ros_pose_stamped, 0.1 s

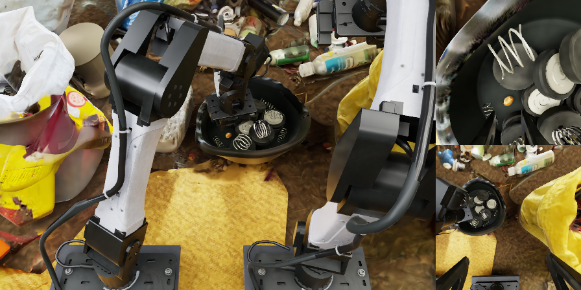R 272 -217 362, 47 -1 -88, 1 -100 1, 92. L 362 -30 55, 19 2 -98, 24 -97 2, 29. Camera -250 -2 754, 62 0 -79, 0 -100 1
right_pose: {position: {x: 0.2723, y: -0.2175, z: 0.3616}, orientation: {x: 0.971, y: 0.007, z: 0.241, w: 0.005}}
right_gripper: {position: 0.0918}
left_pose: {position: {x: 0.3620, y: -0.0300, z: 0.0550}, orientation: {x: -0.988, y: -0.121, z: -0.094, w: 0.001}}
left_gripper: {position: 0.0289}

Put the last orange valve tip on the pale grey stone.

right_pose: {position: {x: 0.2723, y: -0.2174, z: 0.3618}, orientation: {x: 0.970, y: 0.007, z: 0.242, w: 0.005}}
left_pose: {position: {x: 0.3577, y: -0.0270, z: 0.0308}, orientation: {x: -0.990, y: -0.119, z: -0.080, w: 0.012}}
left_gripper: {position: 0.0278}
